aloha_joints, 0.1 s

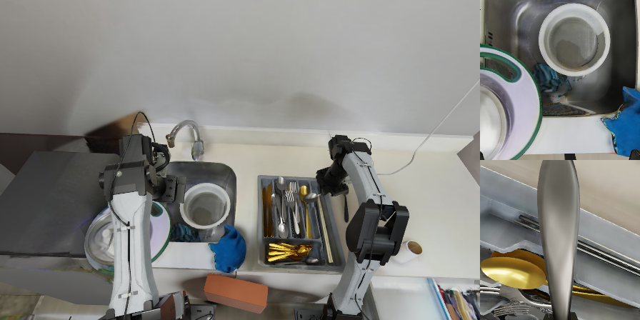R joints -3 117 107 -79 -2 64, 395 -246 127, 3 3 -100, -92 -39 -4, 10. L joints 13 78 98 -85 6 12, 274 277 293, 43 -1 -90, 0 -100 1, 92. Camera -69 72 877, 63 0 -78, 3 -100 3
[0.232, 1.358, 1.708, -1.486, 0.110, 0.211, 1.00, -0.055, 2.036, 1.865, -1.376, -0.030, 1.121, 0.11]

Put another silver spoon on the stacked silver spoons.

[0.232, 1.358, 1.708, -1.486, 0.110, 0.211, 1.00, 0.021, 2.002, 1.815, -1.357, -0.008, 0.943, 0.00]
